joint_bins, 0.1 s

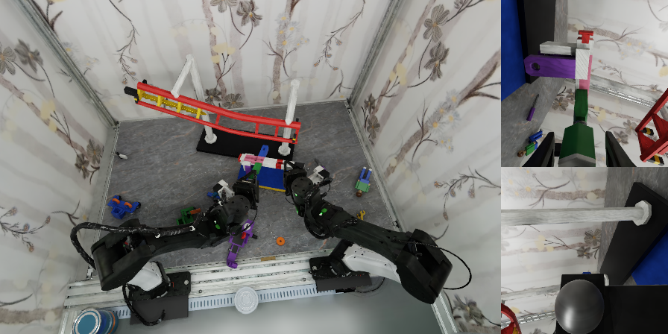R joints 41 59 25 19 33 99, 308 -159 196, 96 11 -24, -24 -4 -97, 19. L joints -66 89 42 34 -38 -112, 271 -43 198, 87 -45 -19, 26 11 96, 45. Camera -129 -4 961, 50 -3 -86, -10 -99 -2

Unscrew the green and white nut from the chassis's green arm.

128 128 128 128 128 128 10 127 129 128 128 126 168 121
